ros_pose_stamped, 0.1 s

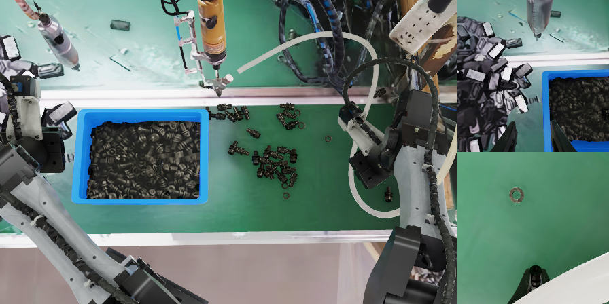R 400 -61 21, 7 22 -97, 87 -48 -4, 12. L 146 429 184, 51 27 -82, 47 -88 0, 38. Camera 31 32 1070, 25 13 -96, 47 -88 0
right_pose: {position: {x: 0.4005, y: -0.0609, z: 0.0209}, orientation: {x: -0.857, y: -0.502, z: -0.088, w: 0.077}}
right_gripper: {position: 0.0116}
left_pose: {position: {x: 0.1457, y: 0.4291, z: 0.1836}, orientation: {x: -0.924, y: -0.232, z: -0.295, w: 0.074}}
left_gripper: {position: 0.0380}

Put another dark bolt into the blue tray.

right_pose: {position: {x: 0.3727, y: -0.0172, z: 0.0917}, orientation: {x: -0.869, y: -0.478, z: -0.108, w: 0.063}}
right_gripper: {position: 0.0000}
left_pose: {position: {x: 0.1457, y: 0.4290, z: 0.1835}, orientation: {x: -0.924, y: -0.233, z: -0.295, w: 0.073}}
left_gripper: {position: 0.0385}
